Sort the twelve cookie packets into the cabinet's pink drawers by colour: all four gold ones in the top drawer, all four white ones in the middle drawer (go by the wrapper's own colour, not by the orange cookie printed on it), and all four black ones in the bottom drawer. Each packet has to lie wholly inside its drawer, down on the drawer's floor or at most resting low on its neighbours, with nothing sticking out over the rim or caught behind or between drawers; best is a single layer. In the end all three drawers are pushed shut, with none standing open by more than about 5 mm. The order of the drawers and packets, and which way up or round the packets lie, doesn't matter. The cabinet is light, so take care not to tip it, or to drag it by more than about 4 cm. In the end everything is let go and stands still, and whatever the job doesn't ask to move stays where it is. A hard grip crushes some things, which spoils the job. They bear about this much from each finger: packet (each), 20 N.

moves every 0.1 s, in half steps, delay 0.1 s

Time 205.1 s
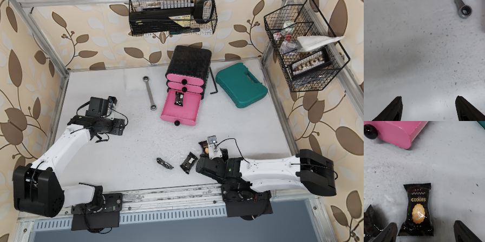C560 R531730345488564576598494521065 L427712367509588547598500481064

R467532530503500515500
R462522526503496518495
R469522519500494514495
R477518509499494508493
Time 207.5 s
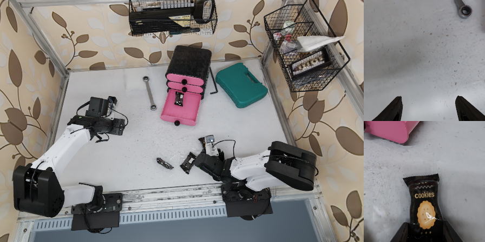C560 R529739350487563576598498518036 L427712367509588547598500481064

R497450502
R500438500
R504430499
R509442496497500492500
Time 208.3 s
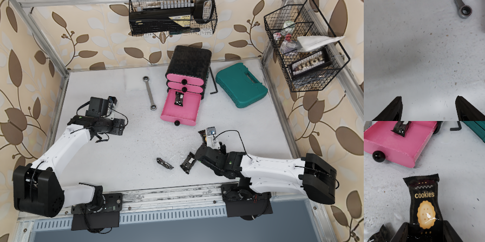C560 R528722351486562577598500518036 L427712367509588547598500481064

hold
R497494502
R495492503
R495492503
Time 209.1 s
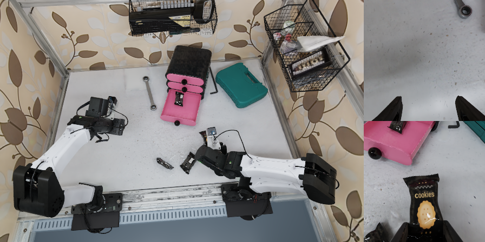C560 R529723351488564576598498517036 L427712367509588547598500481064

R498496504
R498498504
R498498501
hold
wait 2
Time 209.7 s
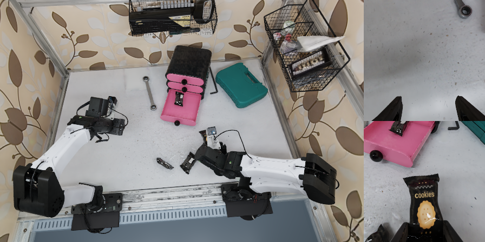C560 R528722351488563577599499517036 L427712367509588547598500481064

hold
R493490515500504500500
R486480529500508500500
R473458558502516499500
R464446577502520499500
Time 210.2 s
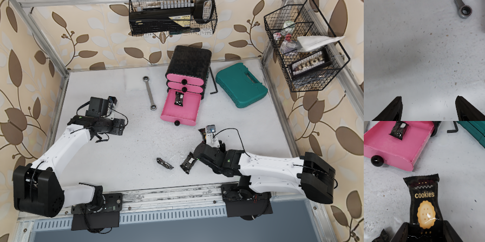C560 R527720352489562577599499515036 L427712367509588547598500481064

R452438599503526500500
R446438611504528499500
R444462622504532499500
R446490628506536498500
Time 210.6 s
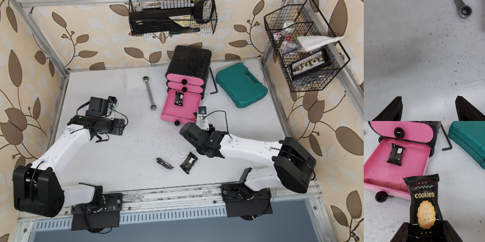C560 R518710370502561579600499498036 L427712367509588547598500481064

R454534623503536498500
R458560618503536498500
R471566601503530500500
R482562589504526502500
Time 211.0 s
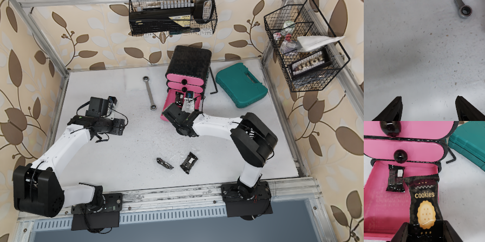C560 R508715390518560578598496481036 L427712367509588547598500481064

R498554574505518504500
R507550569504512502500
R515552563503506500500
R515554563
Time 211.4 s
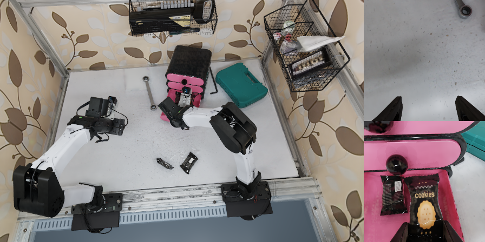C560 R506723401524559577596498472036 L427712367509588547598500481064

R511550551
R504544541
R498540528498494501500
R496538525498494501500
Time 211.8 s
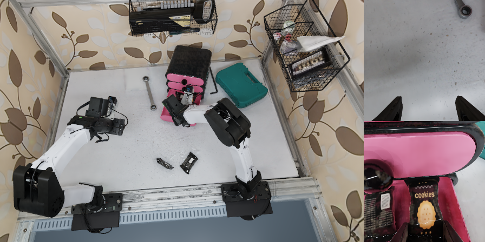C560 R509731410527558577595498469036 L427712367509588547598500481064

R497530520
R498522511496496501500
R496516505496496501500
R497516502496496501500
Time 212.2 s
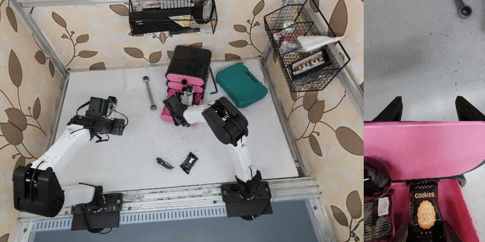C560 R509733412526557578595499469036 L427712367509588547598500481064

R498518501494496499514
R500518500494496499511
R500516500494496499506
R502512499494496499500
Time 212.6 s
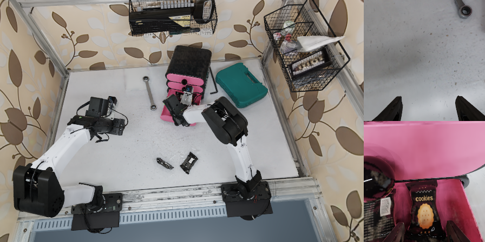C560 R509734412525557578595499470048 L427712367509588547598500481064

R502508499
R502506499
R500504497
R502504496
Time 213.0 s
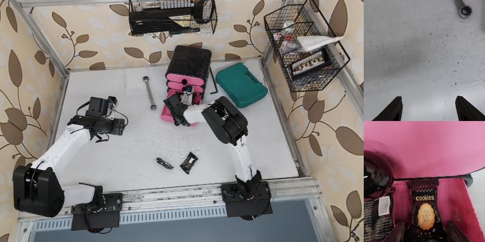C560 R509735413524559577596498471048 L427712367509588547598500481064

R503502498
R503502498
R503502498
R503502498
R503502498
R503502498
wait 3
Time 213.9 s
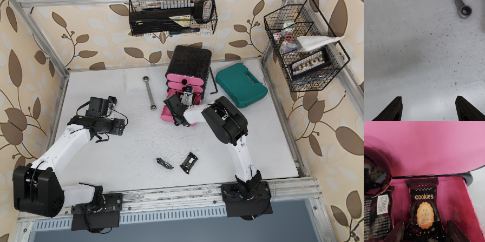C560 R509735412524559577596498471048 L427712367509588547598500481064

hold
R497480492500500500507
R497462485500500500507
R490440461
R486418439
R474406411501494502500
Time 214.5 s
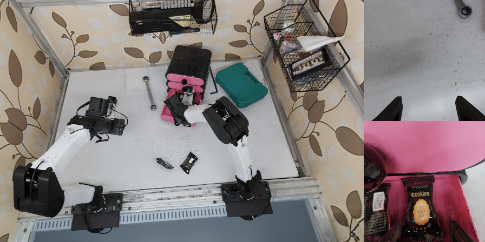C560 R510733410525560576596496471053 L427712367509588547598500481064

R469410393498488501500
R471434379486472498500
R473454375477458494500
R471472371468446493500
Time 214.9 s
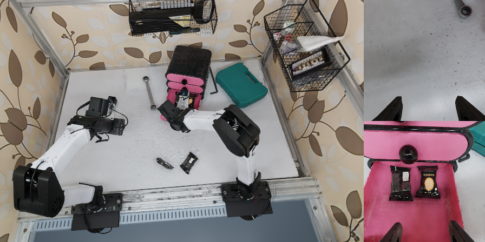C560 R503721395516562577598497482053 L427712367509588547598500481064

R462480373465438493500
R456486372463432492500
R455488370461430490500
R457490366460428492500
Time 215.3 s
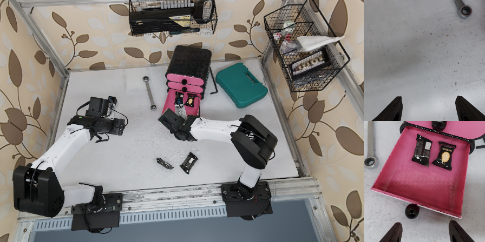C560 R498718377496573568599494512053 L427712367509588547598500481064

R458492363460426492500
R461496361460426492500
R463498360460426492500
R464500359460426492495
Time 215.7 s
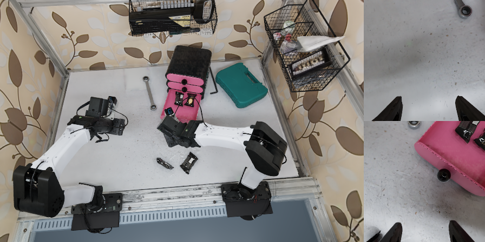C560 R491717359478585549589496546053 L427712367509588547598500481064

R463496360461428493495
R464488376466434497494
R465482390470442499500
R473482416476456500500
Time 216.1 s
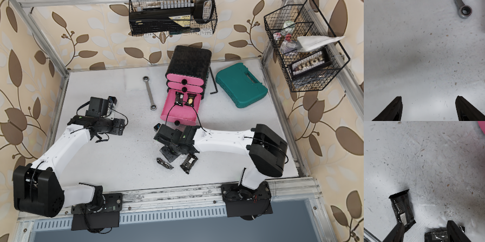C560 R486720341471593524569503572048 L427712367509588547598500481064

R480484433481466501500
R489488456487478499500
R494492470492486499500
R495490479494490499500
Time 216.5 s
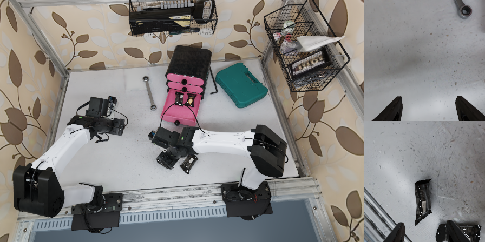C560 R483719333468594512558509581047 L427712367509588547598500481064

R493488483496492501500
R494488485497494502500
R492486486497494502500
R494488487
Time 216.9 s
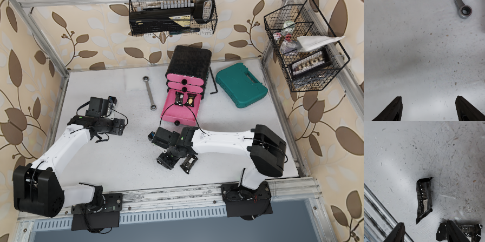C560 R483719332468594510557510582047 L427712367509588547598500481064

R495490493
R499496496
hold
hold
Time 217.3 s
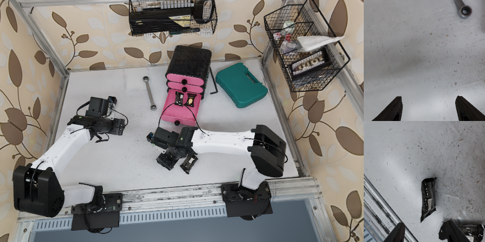C560 R483718331468594509555511583047 L427712367509588547598500481064

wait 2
R494516502500502500500
R488534504500504500500
R482554505
R482574505500506500500
R485574506500506500500
